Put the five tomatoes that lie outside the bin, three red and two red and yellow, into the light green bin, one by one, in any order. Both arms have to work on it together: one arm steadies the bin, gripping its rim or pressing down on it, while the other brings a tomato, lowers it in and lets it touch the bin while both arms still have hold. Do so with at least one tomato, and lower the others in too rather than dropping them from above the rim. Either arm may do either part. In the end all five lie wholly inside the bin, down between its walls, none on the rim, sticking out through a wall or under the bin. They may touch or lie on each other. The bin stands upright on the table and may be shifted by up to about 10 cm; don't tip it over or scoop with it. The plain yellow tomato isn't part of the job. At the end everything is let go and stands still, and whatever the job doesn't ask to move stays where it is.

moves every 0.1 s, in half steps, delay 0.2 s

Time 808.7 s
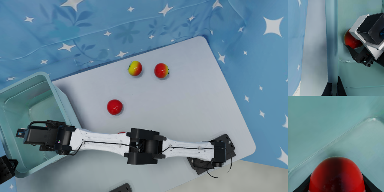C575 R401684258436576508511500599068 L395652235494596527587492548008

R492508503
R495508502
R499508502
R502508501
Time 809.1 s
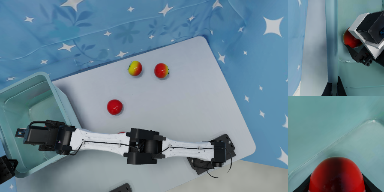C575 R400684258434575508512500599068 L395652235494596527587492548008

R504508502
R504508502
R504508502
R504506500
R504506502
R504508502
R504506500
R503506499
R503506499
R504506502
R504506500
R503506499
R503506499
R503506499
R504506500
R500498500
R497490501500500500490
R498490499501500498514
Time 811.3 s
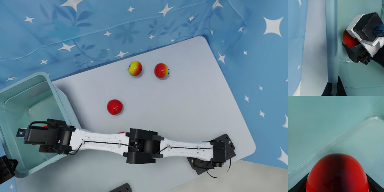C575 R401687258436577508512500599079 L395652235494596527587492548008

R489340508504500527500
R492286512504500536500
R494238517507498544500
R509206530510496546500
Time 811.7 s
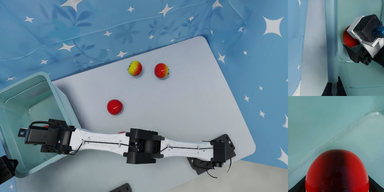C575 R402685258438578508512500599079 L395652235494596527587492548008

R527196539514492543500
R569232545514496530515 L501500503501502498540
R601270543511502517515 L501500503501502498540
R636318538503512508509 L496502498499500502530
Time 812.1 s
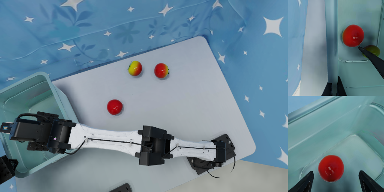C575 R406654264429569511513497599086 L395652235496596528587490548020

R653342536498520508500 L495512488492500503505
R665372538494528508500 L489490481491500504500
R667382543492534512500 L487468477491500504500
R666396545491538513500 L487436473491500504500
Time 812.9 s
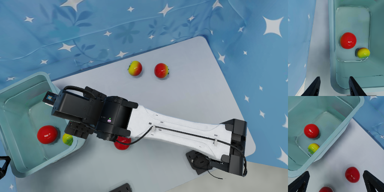C575 R457636276444580522539502592094 L394634236489594534588494547050

R671440539495544513500 L611488573482550504500
R673446535496544512500 L623504593485556508500
R675454532497544510500 L620516595486554511500
R674460529499544506500 L610536597484550510500
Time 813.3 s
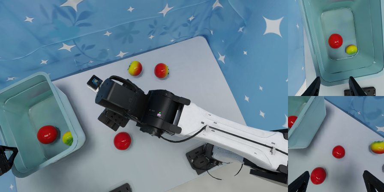C575 R481634282451582529557504582094 L407629246494594532596496528050

R675466527500544504500 L599546605484546510500
R677472524501544503500 L593546611488544514500
R678476522502544501500 L590548618490542515500
R676480516503542499500 L588548622493542519540
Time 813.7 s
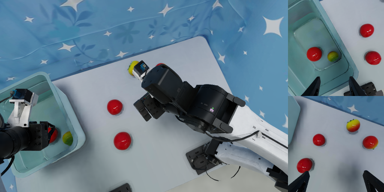C575 R513633289464585538578505562094 L434631265503596529600500490050

R672484512504540497500 L588544626496542521540
R650488505505532496500 L591542628500542522526
R630490502505524496500 L593544629502542521507
R589490498505512496500 L594550627504544522500
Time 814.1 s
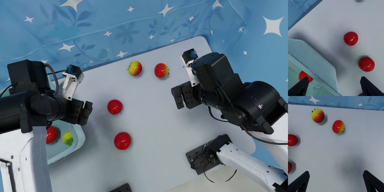C575 R543633294482588545594502534094 L454637284506597525593504462092

R560488497505504498500 L594554627503544524500
R523484494511496501500 L595562625505546525500
R505480494512492504500 L597568626507548526500
R496478495513492505500 L591586621509546527500
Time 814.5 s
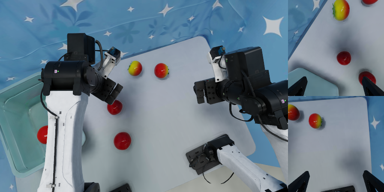C575 R556634295491590542597499524094 L471641300507596526582510443094

R494476495515492506500 L587598619510544528500
R495476497515494506500 L562614602508534524500
R495476497514494507500 L541624591507526522500
R494478499514496507500 L511608566504516518500
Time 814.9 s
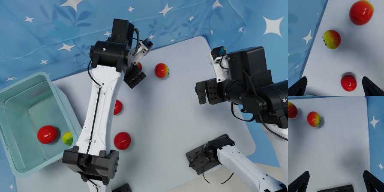C575 R557635295491590542597498525094 L490652318506595529565518426094

R495482502511498505500 L494586551506508514500
R497490505507498504500 L487554538507504513500
R497496505 L485540528506502510500
R500498504 L485536521503502511500
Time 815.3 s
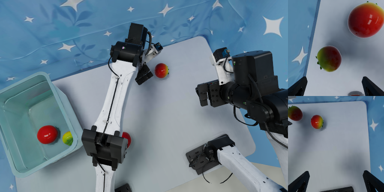C575 R556632294487588546596499527094 L495666326505595530557522421094

L484538514499502511500
L484538510499500511500
L484538510497500510500
L484538510497500510500
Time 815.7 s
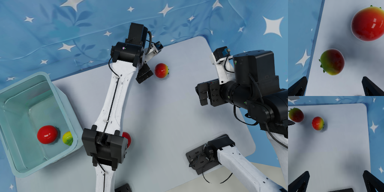C575 R556632295487587547596500528094 L495665327505595532557524421094

L484534510497500510500
L485534508497500510500
L487526507498500508500
L491514504
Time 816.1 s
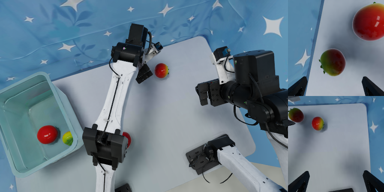C575 R556632295487587547596500528094 L495667328503595531556524421094

L495502502
hold
hold
hold
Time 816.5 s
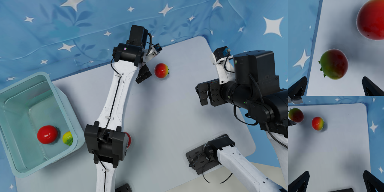C575 R556632295487587547596500528094 L494670329500595531555526421094

hold
hold
hold
hold
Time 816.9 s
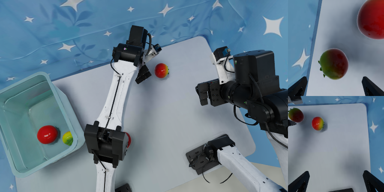C575 R556632295487587547596500528094 L493671328500595531555526421094

L503496499
L503496499
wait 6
L495518506
L490538511
L490560520
L490572529
L495566531
L500570527
L501556516
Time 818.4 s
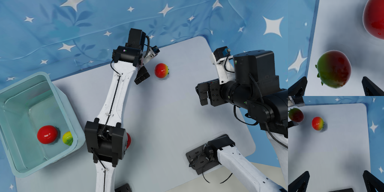C575 R556632295487587547596500528094 L492677331500595531556526421094

L502538514
L500526509499502497486
L501522507499502497486
L499520506499500497492
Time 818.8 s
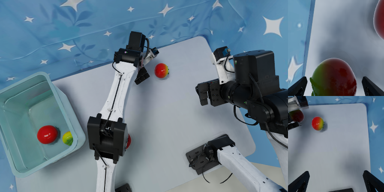C575 R556632295487587547596500528094 L492682332500595531555526421091

L499520506
L499522506
L498520504
L501512503500500500460
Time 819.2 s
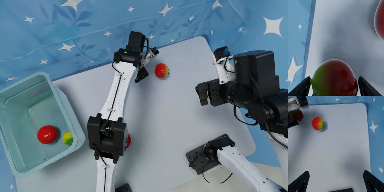C575 R556632295487587547596500528094 L492683332500595531555526421081

L501500503501500498460
L502496501503502499460
L502496501500502500460
L500496500500500500460
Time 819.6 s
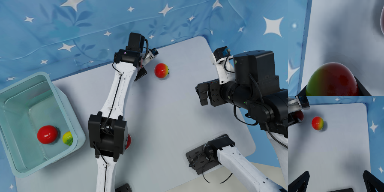C575 R556632295487587547596500528094 L492685333501595531556525421059

L500496500500500500460
L498496499
L500496500
hold
hold
L500496500
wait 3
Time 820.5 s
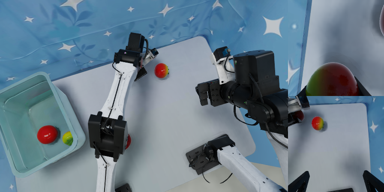C575 R556632295487587547596500528094 L492685333501595531555525421059

hold
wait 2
L500476500
L499452502
L487414495504500500490
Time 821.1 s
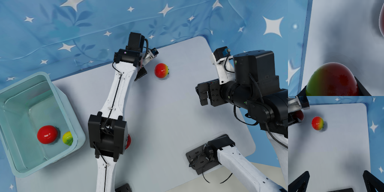C575 R556632295487587547596500528094 L492685333501595531555525421059

L473394482
L439388453
L412360439498502504490
L390354425497502505490
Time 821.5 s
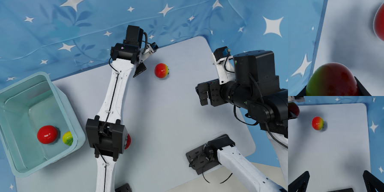C575 R556632295487587547596500528094 L489673333501595532556526421059

L378356417499504506490
L378376410499506506490
L380394405496508507490
L383408404496508507490
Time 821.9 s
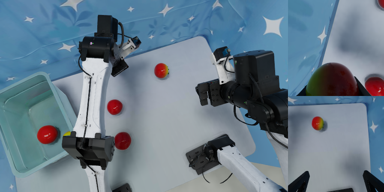C575 R556632295487587547596500528094 L469652324498594533557528422059

L381412407500508509490
L381418403501510507490
L381420403503510508490
L380428402504510509490
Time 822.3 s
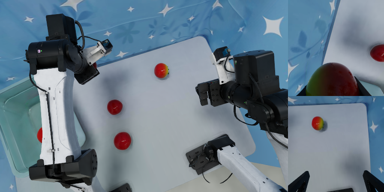C575 R556632295487587547596500528094 L449640313495595532556529423059

L380440402504512509490
L379472404503514508490
L378496410501514507490
L383538422498514508490
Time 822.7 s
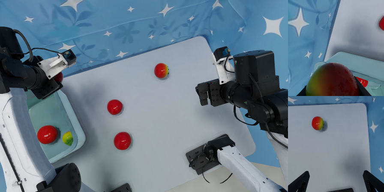C575 R556632295487587547596500528094 L422630296490593534556534424059

L386562441501516507490
L398594459501516507490
L399610473502516510490
L412624491503514513490
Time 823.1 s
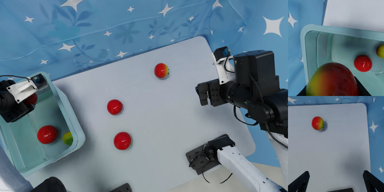C575 R556632295487587547596500528094 L404640283491596528555528422059

L419632504503512515490
L430638518503510515490
L435642521503508513490
L445616528504506513490
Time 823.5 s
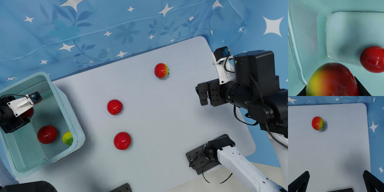C575 R556632295487587547596500528094 L389663278490596526551527419059

L454592533507504513490
L469562529505502512490
L479548523504500509490
L492544512
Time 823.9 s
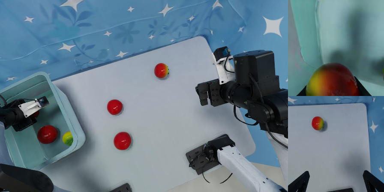C575 R556632295487587547596500528094 L383680282487595528549531418059

L498546504
L504538500
L504530500
L504522500
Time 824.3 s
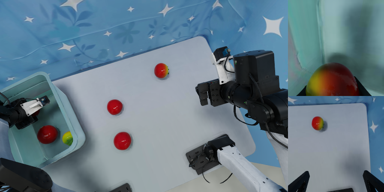C575 R556632295487587547596500528094 L381683283485594529548533419059

L504520500
L504520500
L503518499
L502516496
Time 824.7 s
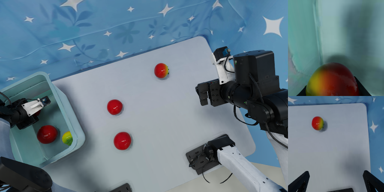C575 R556632295487587547596500528094 L381684283484594529548533419059

L502516496
L500504500
L496492503499500502490
L497492501497500501514
L498492499497500501512
L499462497499500502511
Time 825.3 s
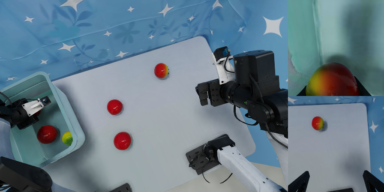C575 R556632295487587547596500528094 L381684283484594529548533419059

L500428496503500504500
L510398489
L521372486
L545334483504496500500
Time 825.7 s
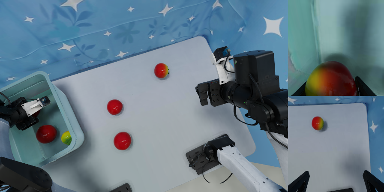C575 R556632295487587547596500528094 L381682283485595528548532418070

L566310482505494494500
L598306485505488487500
L628320487503484477500
L658350491499478470500
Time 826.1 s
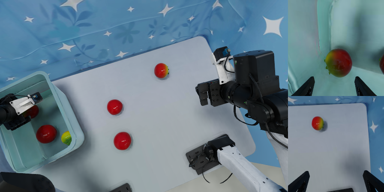C575 R556632295487587547596500528094 L385659283483594531549535421070

L675372493498474465500
L687398500496470464500
L690412503498468465500
L691438509499464468526
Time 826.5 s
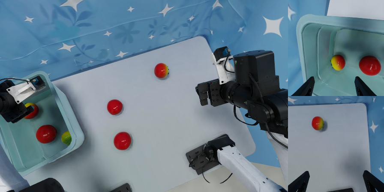C575 R556632295487587547596500528094 L404642287489594531557532424070

L688456511498462470526
L681478519499460472513
L671498525497458476500
L663508528498456479500
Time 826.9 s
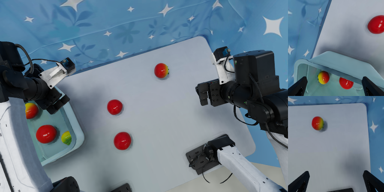C575 R556632295487587547596500528094 L438636295501596529569520430094

L657506536503456481500
L653512543505456482500
L652520549506456483500
L650532555505456482500
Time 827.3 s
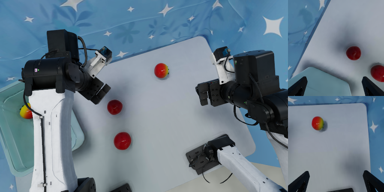C575 R556632295487587547596500528094 L463638300505596528578514439094

L650532559506456483500
L648530563511458483500
L647528564514458485500
L640540565514460485500
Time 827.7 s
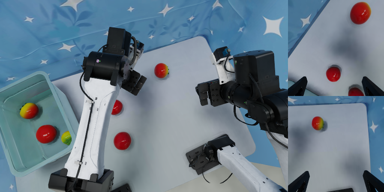C575 R556632295487587547596500528094 L493648309508595529587507452094

L632552570515460483500
L599570569514466487500
L572578566512472490500
L538560553510480494500
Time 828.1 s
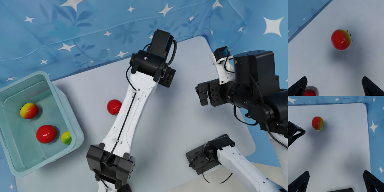C575 R556632295487587547596500528094 L517660317510594533593503464094

L516536547510484494500
L505504534512488495500
L502486526511492497500
L497480519510494498500
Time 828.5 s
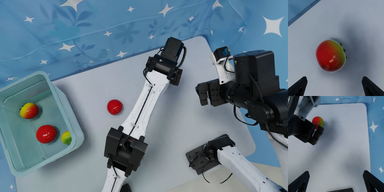C575 R556632295487587547596500528094 L523673322510594534595501470094

L495482513507496499500
L495484511504496500500
L494484508504496500500
L495484506
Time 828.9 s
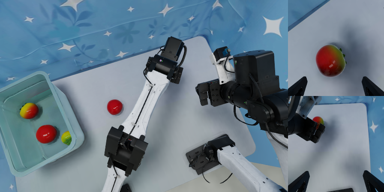C575 R556632295487587547596500528094 L523672324510593536596501471094

L493488505
L495488504
L496488503
L496490503
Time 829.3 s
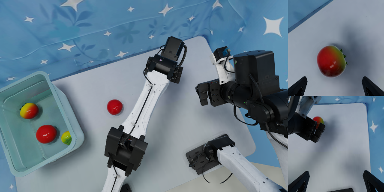C575 R556632295487587547596500528094 L523671324510592537596501472094

L497494501
L498494499
L498494499
L499496497
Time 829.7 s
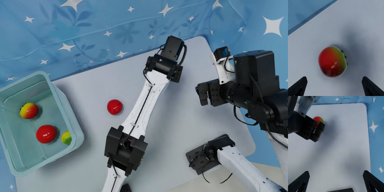C575 R556632295487587547596500528094 L523671325509592538596502472094

L501496498
L501496498
L501496498
L501496498
L501496498
L501496498
L501496498
L501496498
L501496498
L500496500
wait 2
L499516511
L496536521
L500556531
L503578542
L506592537
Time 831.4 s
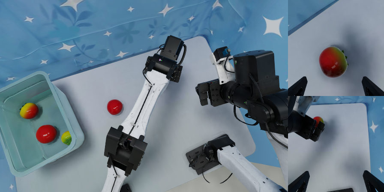C575 R556632295487587547596500528094 L522671326510591539596501473094

L508596529
L506578514
L504556513
L503542511500502500486
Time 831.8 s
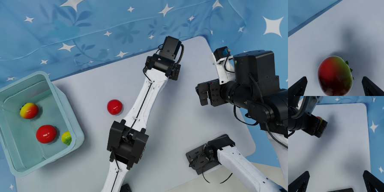C575 R556632295487587547596500528094 L522679330509592539597501474094

L503540508498502499486
L502542505497502501492
L499544502
L500544500495502502500
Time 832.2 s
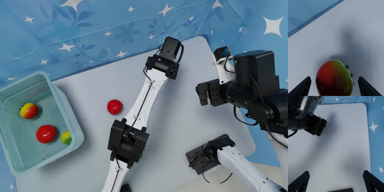C575 R556632295487587547596500528094 L523679331510591541597501474081

L500544500495502502500
L498544499495502502460
L497540496494502504460
L497528496495502502460
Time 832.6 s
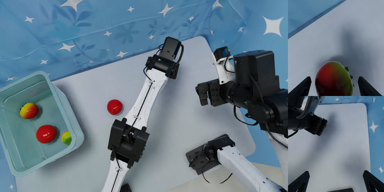C575 R556632295487587547596500528094 L523681332510591541597501474061

L496526494494502504460
L496526494494502504460
L496526494495500502460
L496526494495500502490
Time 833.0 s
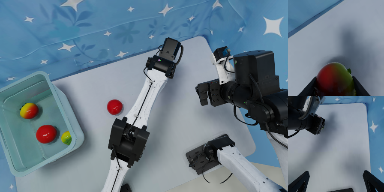C575 R556632295487587547596500528094 L523681332510591541596501473057

L496526494493500501490
L496526491492500503490
L496526491492500503490
L496526491492500503490
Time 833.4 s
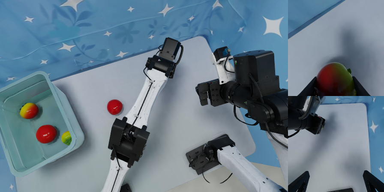C575 R556632295487587547596500528094 L523681332510590542596501473057

L496526491492500503490
L496526491492500503490
L496526491492500503490
L496500491493500501490
L496476491495500502490
L479434485496496500490
L464390477497492501490
L429358463498484499490
L402332454501476498490
